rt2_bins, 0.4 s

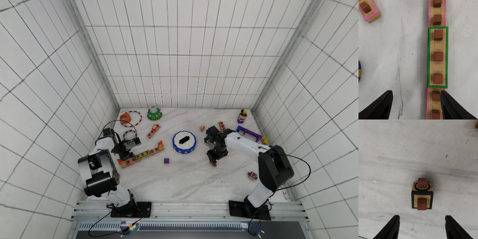R 259 -157 70, 0 1 -100, 49 -87 -1, 55. L 302 353 73, 31 -35 -88, -87 -47 -12, 56. Camera -129 61 893, 65 0 -76, 0 -100 0

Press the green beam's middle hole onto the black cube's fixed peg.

0 128 128 128 128 128 128 101 122 122 126 120 135 126 103
